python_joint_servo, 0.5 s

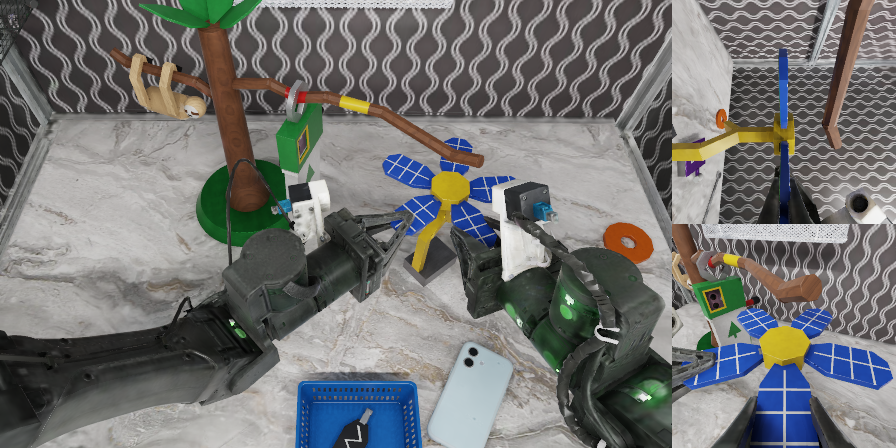R joints 29 56 32 10 7 2, 323 -155 236, 91 35 -25, 36 -93 0, 36. L joints -47 98 48 51 4 -91, 335 -76 238, 62 -78 0, 1 1 100, 5. Camera 0 4 714, 57 0 -82, 0 -100 1
right.servo_j([0.498, 0.977, 0.555, 0.178, 0.122, 0.032])
right.gripper.move(0.036)
left.servo_j([-0.823, 1.705, 0.846, 0.883, 0.073, -1.584])
left.gripper.move(0.005)

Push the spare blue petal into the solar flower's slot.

right.servo_j([0.495, 0.977, 0.550, 0.184, 0.081, 0.027])
right.gripper.move(0.000)
left.servo_j([-0.823, 1.706, 0.847, 0.876, 0.072, -1.578])
left.gripper.move(0.029)
